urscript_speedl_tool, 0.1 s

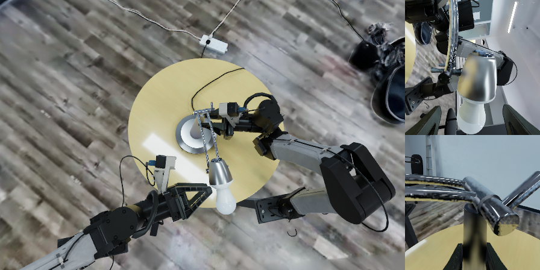R 50 592 222, -100 3 5, 5 -4 100, 27. L 49 517 17, 93 -5 36, 0 -99 -14, 76. Camera 775, 8 96 28, 100 -8 0

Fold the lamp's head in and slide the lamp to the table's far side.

speedl(in_tool([0.000, -0.004, 0.003, 0.00, 0.00, 0.00]), a=5) # right
rq_move(255) # right
speedl(in_tool([0.007, 0.006, 0.001, -0.06, -0.05, 0.05]), a=5) # left
rq_move(45) # left
